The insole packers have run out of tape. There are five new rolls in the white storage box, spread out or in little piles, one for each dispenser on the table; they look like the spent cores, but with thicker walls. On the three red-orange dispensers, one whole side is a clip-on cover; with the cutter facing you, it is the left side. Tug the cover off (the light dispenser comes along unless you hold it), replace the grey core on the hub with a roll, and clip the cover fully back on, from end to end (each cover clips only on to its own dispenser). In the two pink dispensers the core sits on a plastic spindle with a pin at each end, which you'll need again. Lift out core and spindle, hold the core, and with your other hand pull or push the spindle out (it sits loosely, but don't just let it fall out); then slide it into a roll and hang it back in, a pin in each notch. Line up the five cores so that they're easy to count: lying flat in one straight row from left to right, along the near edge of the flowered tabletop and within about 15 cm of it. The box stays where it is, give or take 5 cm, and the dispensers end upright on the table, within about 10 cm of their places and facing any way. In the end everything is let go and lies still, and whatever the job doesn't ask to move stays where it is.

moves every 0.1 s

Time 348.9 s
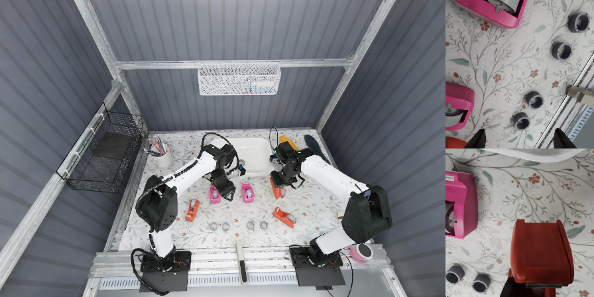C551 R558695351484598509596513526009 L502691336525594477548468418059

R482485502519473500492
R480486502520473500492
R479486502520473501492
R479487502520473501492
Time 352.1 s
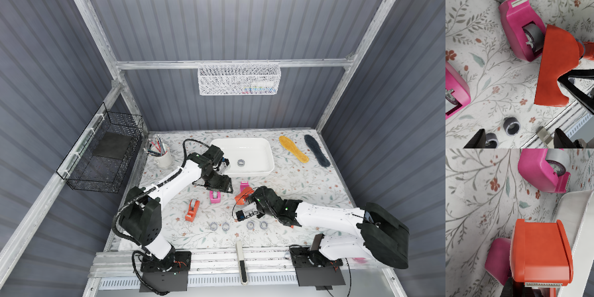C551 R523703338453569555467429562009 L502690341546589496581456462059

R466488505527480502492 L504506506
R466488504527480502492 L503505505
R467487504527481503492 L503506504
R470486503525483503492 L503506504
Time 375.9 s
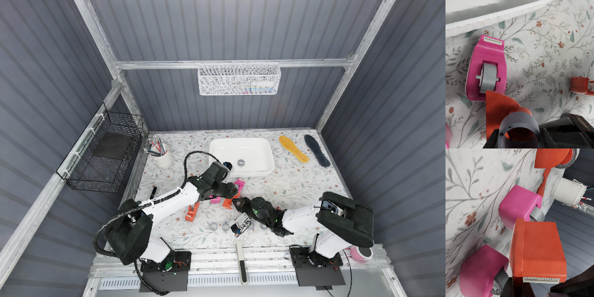C551 R507704338434544561449414506009 L510694344557577528579457456035

L491487497498502502490
L490488495498502502490
R512491499500502500492 L483495486498505506490
R524482497500503500492 L476500478499507510490
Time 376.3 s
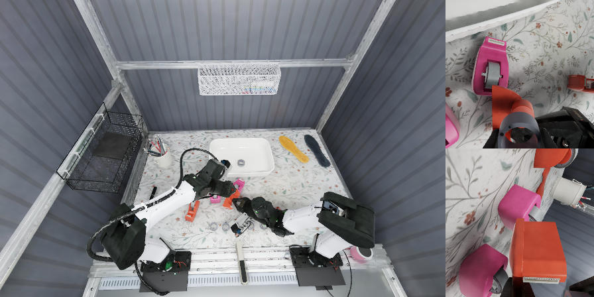C551 R508702337434543561450414506009 L507689343556578527579459455035

R534475495500504499492 L471505473499509514490
R529484496499504498492 L475509477499508513490
R531493494497504495492 L478518473498508515490
R536501492495504492492 L482525469498509517490
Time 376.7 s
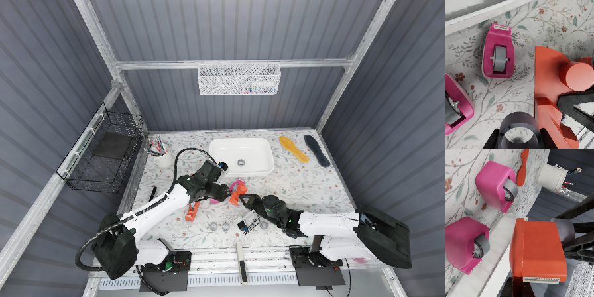C551 R516691337433538564455411505009 L501688338551582526580467449035

R543498491495505492492 L482528464498509518490
R534498493496504493492 L485524471498508515490
R533502490496504492492 L491526472499507515490
R536508488494504490492 L499530471500507516490
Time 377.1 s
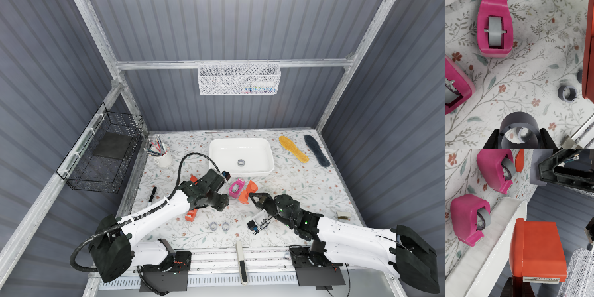C551 R526684335436537567455411507009 L500693329543587523578477442035

R542502487495504491492 L504535465500508518490
R535503490496504493492 L501531474499504515490
R535506488495504492492 L502532482499501515490
R535507485494503491492 L506532485499501514490
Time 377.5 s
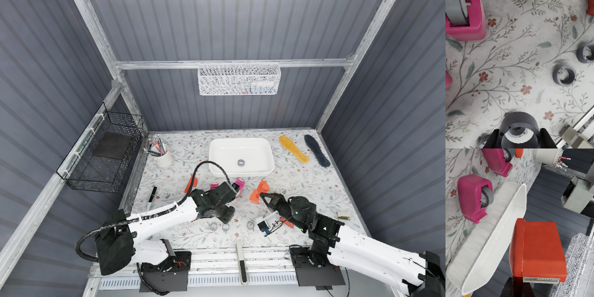C551 R537679332439537570456411509009 L504700320535592520574486434035

R541503483494504492492 L511534484500502515490
R532499486495503494492 L510525487500502511490
R527505481496503494492 L515521492502501510490
R522515476495503494492 L519518495503501509490
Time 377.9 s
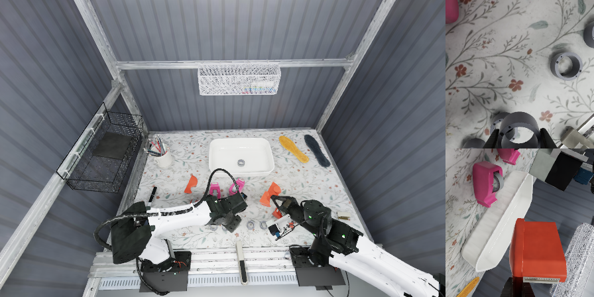C551 R546676327442538572456411511009 L509708315525595518572494431035

R524521474495504494492 L522521495503501509490
R522520481496506494492 L515519494501501508490
R519522493495508492492 L506519498501499506490
R515519500496507492492 L501518501501499505490
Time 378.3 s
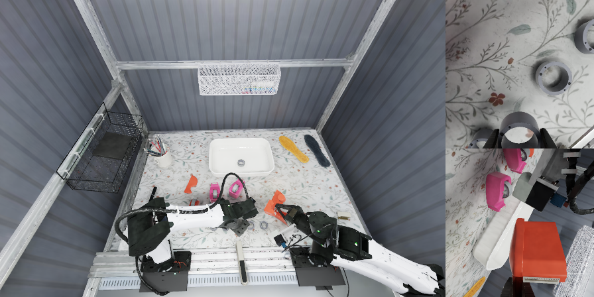C551 R550678320442540571455412513009 L515712313522596519570498429035

R512514503497506494492 L499517501501499504490
R508510503499504496492 L496519499500499505490
R506508502499503497492 L494519499500499505490
R505507502499502497492 L492521498500499506490
